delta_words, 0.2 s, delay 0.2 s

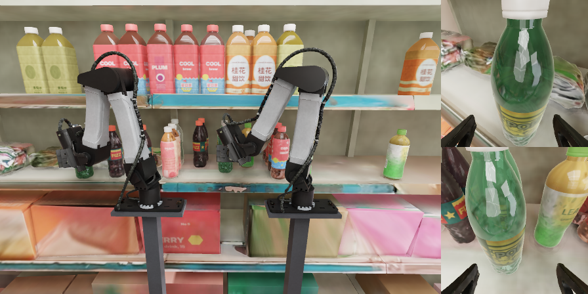R 47 290 915, -5 30 95, 100 -1 5, 86. L -539 285 869, -49 21 85, 86 0 50, 86. Camera 391, 0 28 96, 100 0 0

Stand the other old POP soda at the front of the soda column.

R right 110 down 12 near 69 tipnear 14 cw 8 tipright 5 open 1 L left 13 up 1 away 35 tipaway 2 cw 1 tipleft 1 close 40
